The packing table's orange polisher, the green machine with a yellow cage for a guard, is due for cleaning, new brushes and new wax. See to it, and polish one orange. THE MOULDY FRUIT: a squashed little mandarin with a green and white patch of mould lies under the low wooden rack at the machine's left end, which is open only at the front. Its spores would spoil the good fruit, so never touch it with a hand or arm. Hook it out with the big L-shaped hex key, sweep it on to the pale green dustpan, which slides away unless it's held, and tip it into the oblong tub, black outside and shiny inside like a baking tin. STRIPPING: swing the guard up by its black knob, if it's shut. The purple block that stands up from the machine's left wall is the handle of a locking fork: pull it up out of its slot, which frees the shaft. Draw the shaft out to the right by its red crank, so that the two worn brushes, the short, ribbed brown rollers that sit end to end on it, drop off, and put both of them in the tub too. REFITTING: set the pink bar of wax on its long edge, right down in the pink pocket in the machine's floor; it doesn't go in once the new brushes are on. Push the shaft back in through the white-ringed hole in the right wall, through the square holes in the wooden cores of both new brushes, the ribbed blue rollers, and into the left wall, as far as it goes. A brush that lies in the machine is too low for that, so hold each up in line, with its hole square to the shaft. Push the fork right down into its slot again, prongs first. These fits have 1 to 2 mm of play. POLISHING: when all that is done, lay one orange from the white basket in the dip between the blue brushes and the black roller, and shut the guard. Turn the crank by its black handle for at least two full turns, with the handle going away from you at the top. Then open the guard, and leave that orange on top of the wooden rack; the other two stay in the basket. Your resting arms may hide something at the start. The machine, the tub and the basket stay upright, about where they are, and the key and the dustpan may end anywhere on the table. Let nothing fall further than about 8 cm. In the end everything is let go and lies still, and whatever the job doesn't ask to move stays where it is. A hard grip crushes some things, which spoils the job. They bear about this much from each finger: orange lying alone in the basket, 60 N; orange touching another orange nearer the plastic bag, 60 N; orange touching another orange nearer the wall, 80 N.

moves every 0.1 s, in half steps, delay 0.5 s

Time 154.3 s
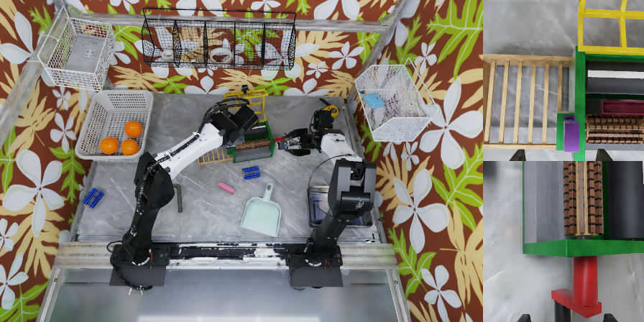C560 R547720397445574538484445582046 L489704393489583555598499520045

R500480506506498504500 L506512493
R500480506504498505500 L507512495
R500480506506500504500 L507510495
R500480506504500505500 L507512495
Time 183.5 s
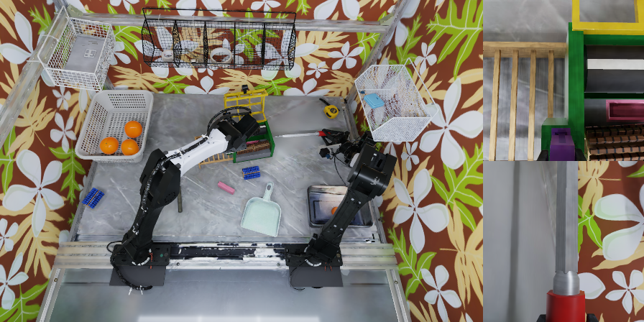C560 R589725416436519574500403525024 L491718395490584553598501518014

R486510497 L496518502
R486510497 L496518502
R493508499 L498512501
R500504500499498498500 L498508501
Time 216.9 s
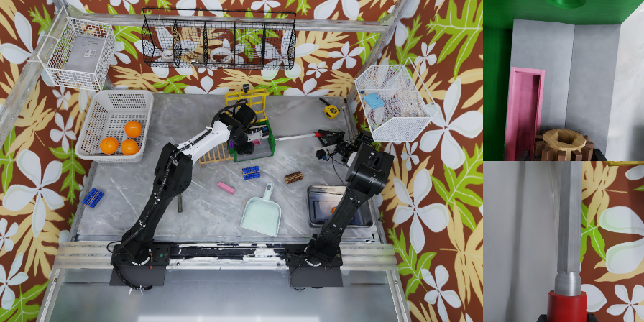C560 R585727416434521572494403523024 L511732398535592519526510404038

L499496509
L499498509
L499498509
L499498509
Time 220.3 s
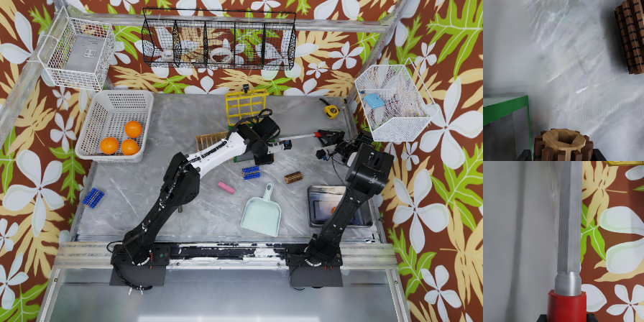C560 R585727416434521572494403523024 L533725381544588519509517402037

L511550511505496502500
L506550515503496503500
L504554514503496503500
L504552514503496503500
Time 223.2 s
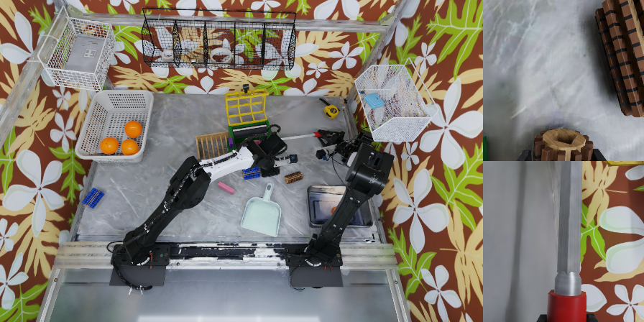C560 R585727416434521572494403523024 L539739378543587523507522403037

hold
hold
hold
L499500498500500500514
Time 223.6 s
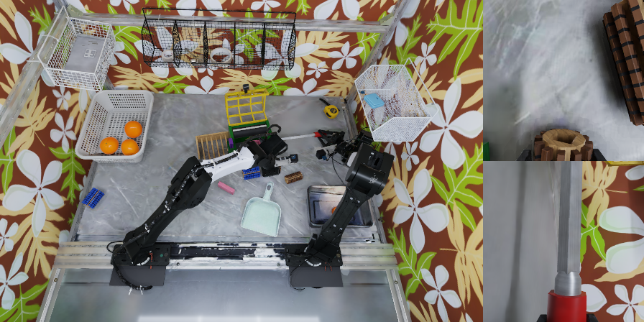C560 R585727416434521572494403523024 L540740379544587525507524403037

L499500498500500500514
L499484498500500500510
L498470496
L493436494499498498500
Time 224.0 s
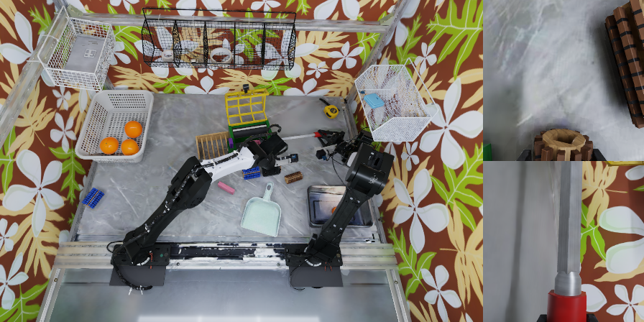C560 R585727416434521572494403523024 L540740380544586525508524403039

L488406492
L462406477499486492509
L442404464502476484509
L447414466503476481505
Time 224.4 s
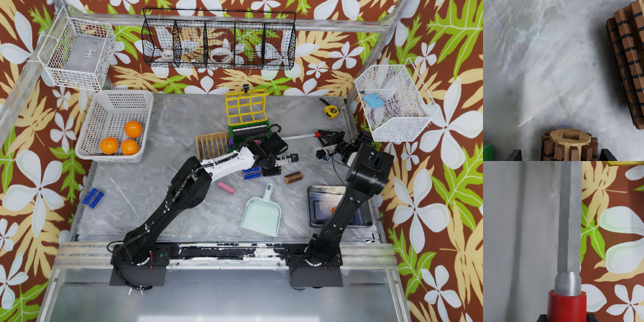C560 R585727416434521572494403523024 L541739380544586525508524403050

L454420473507472475509
L458436478509468470509
L450458473505470476505
L446452475506466472510
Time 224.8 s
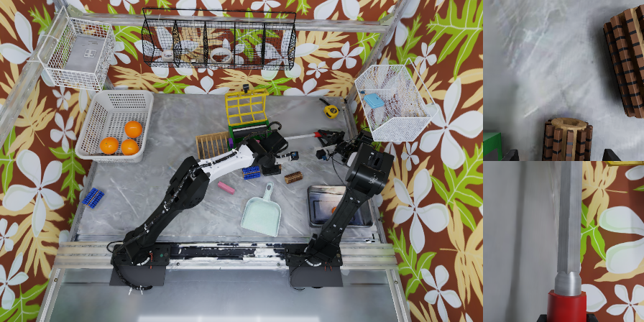C560 R585727416434521572494403523024 L535734376542587525512522403058

L450440478510464466509
L452442479509466470505
L451440477510466468509
L447442477510462468509
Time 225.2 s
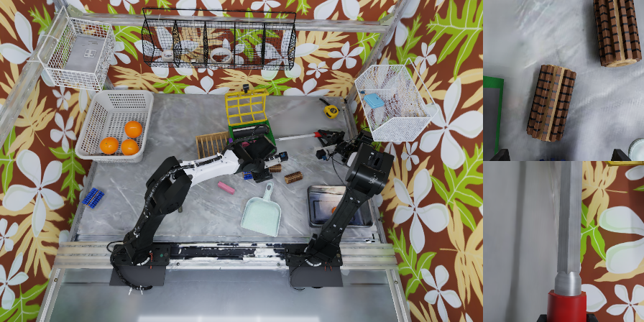C560 R585727416434521572494403523024 L525729369544584531526521406067

L444454475508466473505
L440458475507464471506
L438462476509462468506
L441470477508466473500
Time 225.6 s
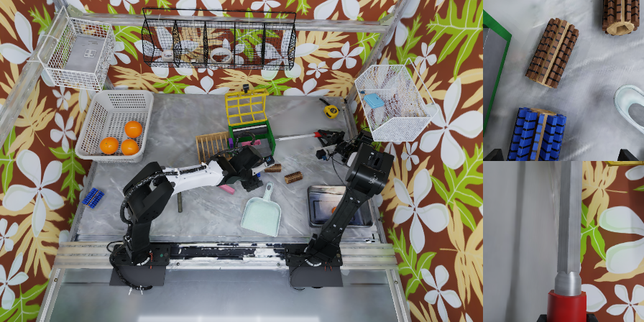C560 R585727416434521572494403523024 L517725365547578540543519412079

L437474479508464473500
L438478482509462470500
L438484482506464474500
L444486484507466475500
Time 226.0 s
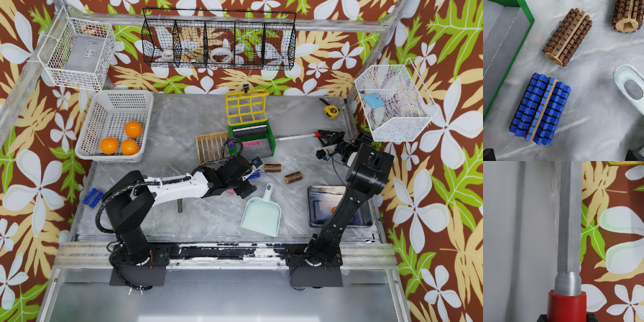C560 R585727416434521572494403523024 L507723358548573549558516420089

L453484491508470477500
L455488491507472480500
L461488495506478482500
L466488497506480484500
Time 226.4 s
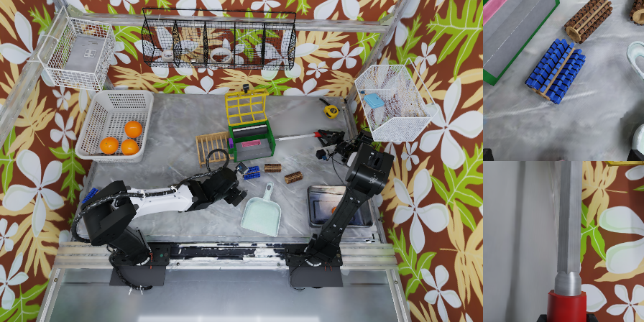C560 R585727416434521572494403523024 L496724353546567559572510432089

L471488497505484487500
L472490496506486489500
L474490496504486490500
L474490496504488490500
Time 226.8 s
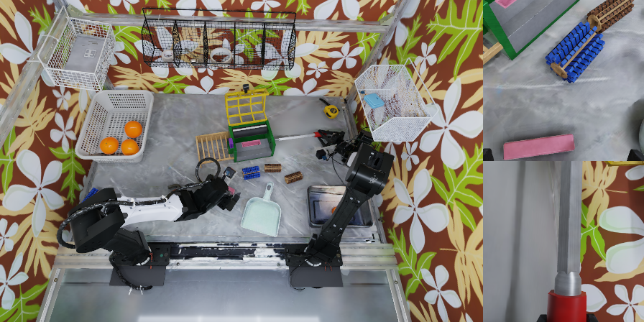C560 R585727416434521572494403523024 L491724350543564564579506440089

L474492496505488491500
L474492496505488491500
L480492498504490494500
L485490500505492496500
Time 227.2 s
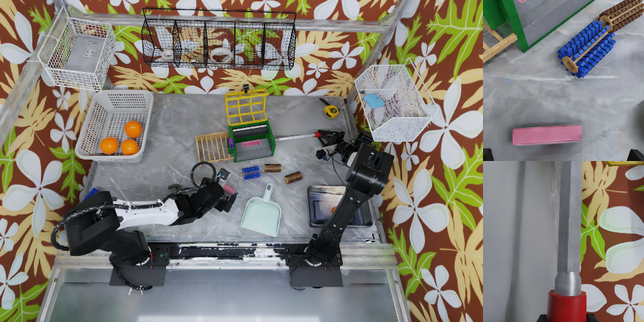C560 R585727416434521572494403523024 L488724349542561567583503444089

L487490501505494496500
L487490501503496497500
L487492501
L487492501
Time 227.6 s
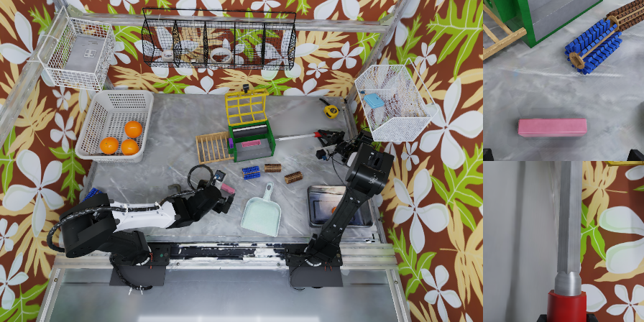C560 R585727416434521572494403523024 L486725348541560569585501448089

L487494501
L487494501
L487494501
L487494501
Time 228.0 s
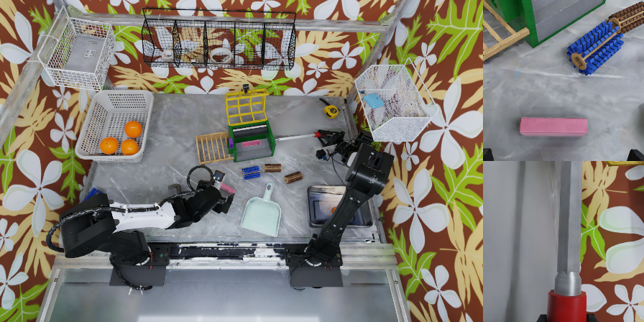C560 R585727416434521572494403523024 L486724348541559569586501449089

L487494501
L489494500
L492496501
L494498502
L496500502
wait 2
L496500502
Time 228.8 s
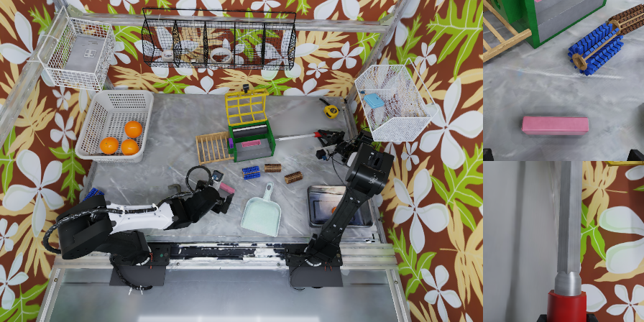C560 R585727416434521572494403523024 L485723348541558570586500449089

L496500502
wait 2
L503512512
L509526522
L516542534501502502500
L520552537
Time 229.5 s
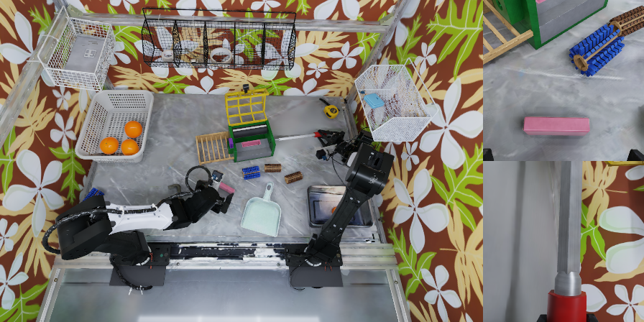C560 R585727416434521572494403523024 L484723348541558570586500449089

L525544533500508500500
L524524522501508497500
L524516516502508495500
L522516512503508497500
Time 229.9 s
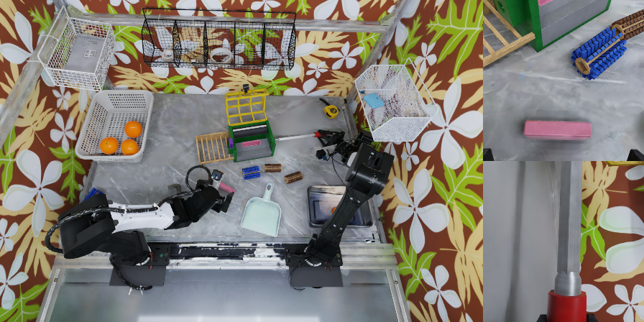C560 R585727416434521572494403523024 L485726351540558571587500451089

L518524512501506497500
L515526509
L512524508
L509518507
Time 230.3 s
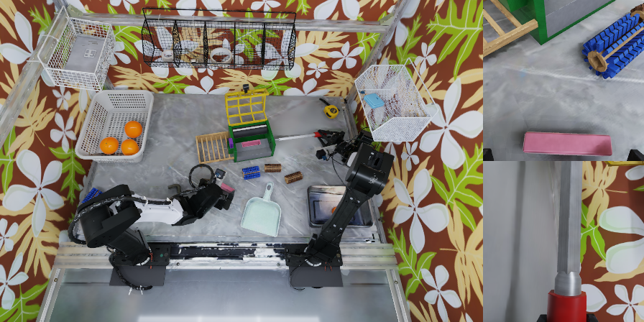C560 R585727416434521572494403523024 L486732355539559571587501451089

L509520505499506503500
L509522505499506503500
L508526503499506503500
L506520504499506503500
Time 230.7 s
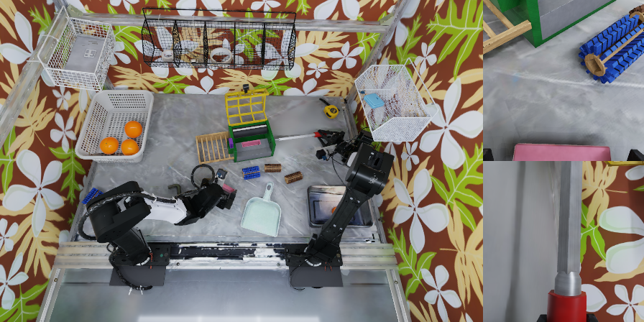C560 R585727416434521572494403523024 L488735356540557571587500451089

L505514502
L504512500
L504514500
L502514499497504503500
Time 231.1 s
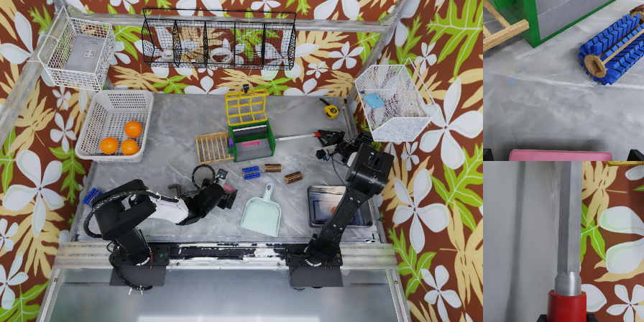C560 R585727416434521572494403523024 L488736357541557571587500450089

L502516499497504503500
L502516499497504503500
L502516499497504503500
L502516499497504503500
